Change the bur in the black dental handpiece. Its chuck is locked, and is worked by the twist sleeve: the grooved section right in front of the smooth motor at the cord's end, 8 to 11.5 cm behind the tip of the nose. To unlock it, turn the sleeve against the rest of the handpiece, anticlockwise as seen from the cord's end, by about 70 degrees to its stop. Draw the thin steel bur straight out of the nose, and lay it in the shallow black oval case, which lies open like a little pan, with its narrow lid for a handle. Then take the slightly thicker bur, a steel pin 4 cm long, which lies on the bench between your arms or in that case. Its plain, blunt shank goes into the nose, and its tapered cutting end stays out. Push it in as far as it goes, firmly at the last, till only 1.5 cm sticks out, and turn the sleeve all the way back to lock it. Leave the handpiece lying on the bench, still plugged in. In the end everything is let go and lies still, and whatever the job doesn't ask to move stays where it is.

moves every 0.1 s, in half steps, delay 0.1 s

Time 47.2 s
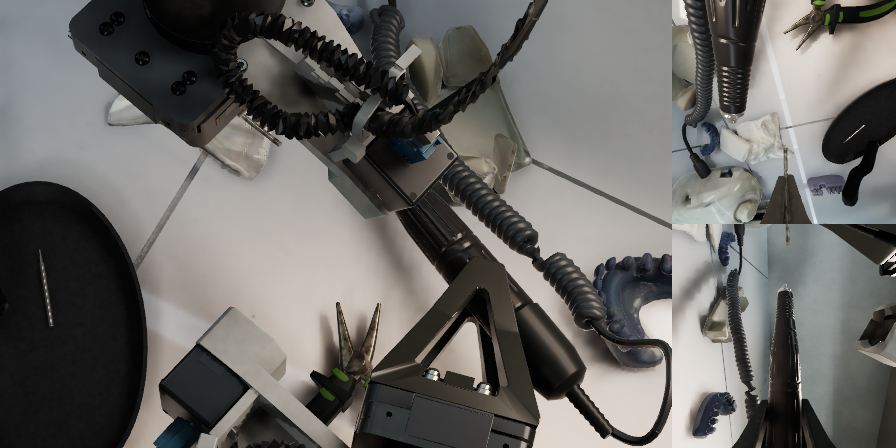C568 R520661309527509596505400508023 L493661330498600501434499425001

L504502500
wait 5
R500502500500494500490 L510500506499506498500
R500502500500490500490 L515500512499510498500
R498500501500488500490 L517498516499514498500
R494496505502490504490 L512498514499512498500
R492494506503490505490 L509496513498512496500
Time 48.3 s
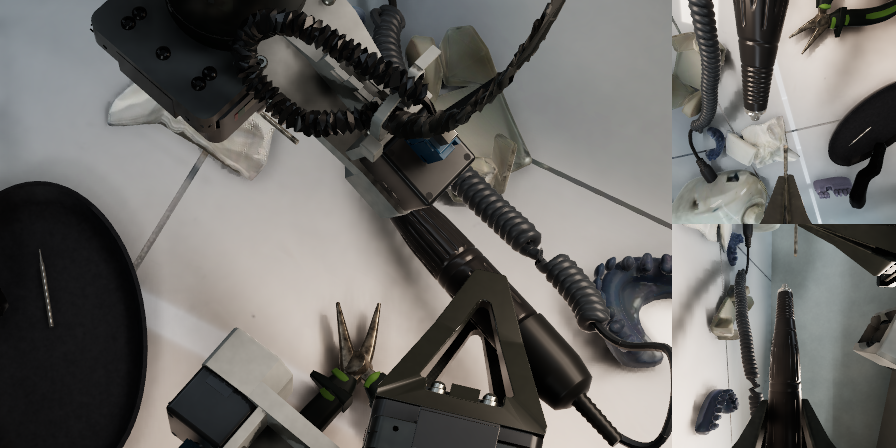C568 R520663308523510597502400510023 L495662331498600501431499428001

R494492505503490505490 L509496513498512496500
R496492505503488505490 L513496516498514496500
R497492506503488505490 L515498519496514497500
R497490508503492505490 L508498516497510499500
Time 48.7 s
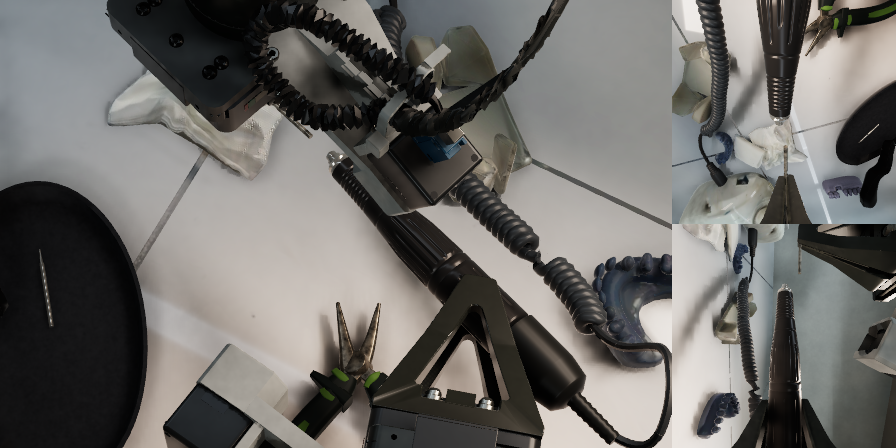C568 R520663308518510598501401510023 L497662332499600501427500432001

R497488508505494504490 L501498511497506499500
R499488507505496506490 L497498506
R501488506505498506490 L496496505
R504492507503500505490 L496496505
